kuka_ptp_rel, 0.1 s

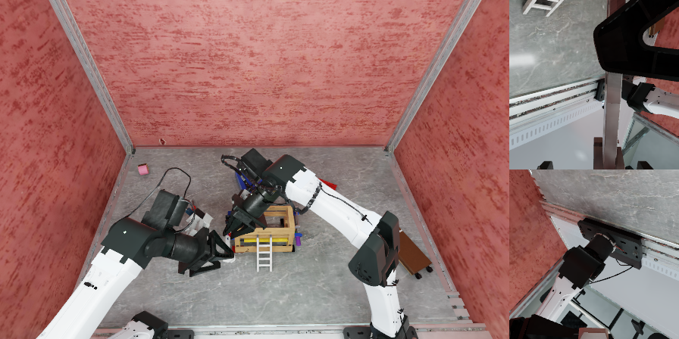R joints 46 119 120 -74 -49 59, 216 106 241, -42 65 -63, -24 -75 -61, 14. L joints -25 58 63 -68 42 -46, 143 116 252, 1 -74 -67, 19 -66 73, 49. Camera -101 51 885, 63 -2 -77, -1 -100 1

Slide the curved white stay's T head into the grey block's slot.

R: GRIP(0.0)
L: PTP_REL {A1 -0.01, A2 0.03, A3 -0.04, A4 0.07, A5 -0.08, A6 -0.05}
L: GRIP(49.8)
